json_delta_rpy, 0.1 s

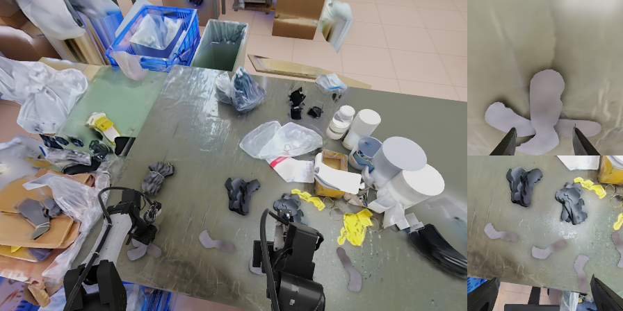R 278 -204 310, 49 0 -87, 2 -100 1, 92. L 342 257 39, -3 1 -100, -34 -94 0, 53. Camera 144 -96 963, 54 4 -84, 7 -100 0

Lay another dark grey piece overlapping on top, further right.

{"left": {"position": {"x": -3.2, "y": 0.6, "z": -3.6}}}
